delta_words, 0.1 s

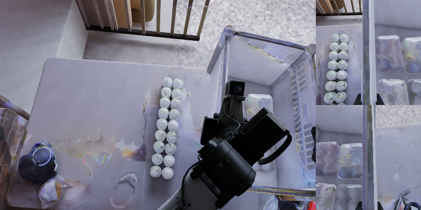R 391 570 151, 2 72 69, 99 7 -11, 14. L 164 575 187, 11 73 67, 99 -2 -15, 14. Camera 895, 1 93 36, 100 -2 0

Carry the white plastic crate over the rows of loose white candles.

R left 5 down 3 away 1 tipnear 1 close 14 L left 5 up 1 away 1 tipright 1 close 14
